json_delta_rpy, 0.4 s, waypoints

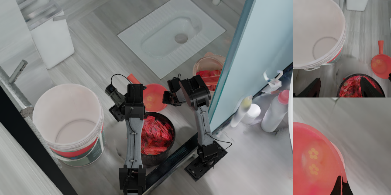R 398 -353 85, 47 -9 -88, -67 -68 -30, 3. L 382 -13 472, 66 9 -74, 12 -99 -1, 62. Camera -224 349 1874, 35 -31 -89, -66 -75 0

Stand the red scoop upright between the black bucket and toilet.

{"right": {"position": {"x": -14.4, "y": 1.5, "z": -20.1}, "rotation": {"roll": 1.6, "pitch": 1.6, "yaw": 2.0}, "grip": 0.00}, "left": {"position": {"x": 0.1, "y": -0.1, "z": -0.5}, "rotation": {"roll": 0.1, "pitch": 0.0, "yaw": -0.1}}}
